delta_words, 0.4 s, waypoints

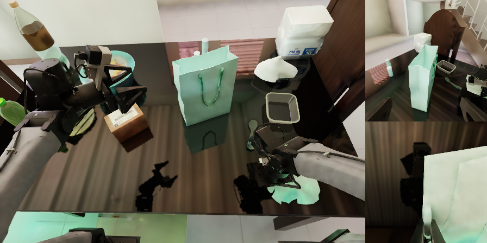R 216 685 208, 7 99 9, 99 -7 8, 9. L -164 366 383, 83 16 53, 54 -4 -84, 92. Camera 704, -8 83 55, 100 10 0

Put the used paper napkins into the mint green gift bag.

R right 1 down 6 near 3 tipnear 1 close 9 L left 1 up 5 tipaway 1 ccw 1 open 1
